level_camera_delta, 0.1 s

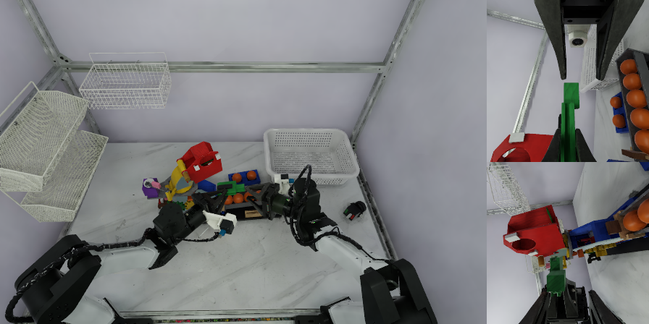R 29 677 450, -85 21 48, 14 97 -18, 39. L -49 672 445, 71 0 71, 15 98 -16, 12. Camera 891, 1 76 65, 100 -1 0

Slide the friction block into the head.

R500498501501501500501 L501507499499501501488
